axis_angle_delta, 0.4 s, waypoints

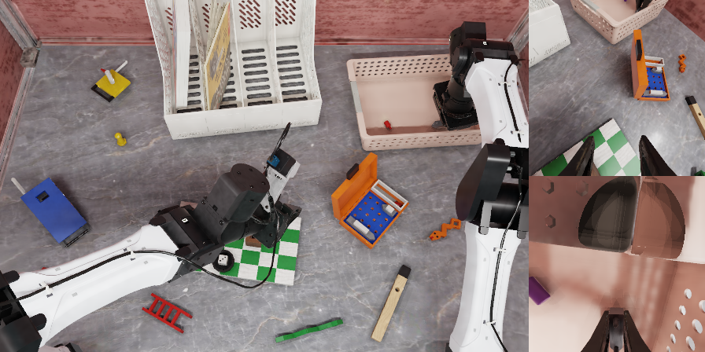R 527 -390 24, 11 -18 -98, -98 -19 -7, 12. L 290 -33 124, 46 -59 -67, -66 -73 19, 43. Camera 12 -6 847, 42 1 -91, 2 -100 -1

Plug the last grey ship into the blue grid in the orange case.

right position: -0.7 0.9 6.7; rotation: -0.30 -0.84 0.46 9.0; gripper: 0.0
left position: -0.6 2.6 6.0; rotation: -0.25 0.89 0.38 25.7; gripper: 4.5
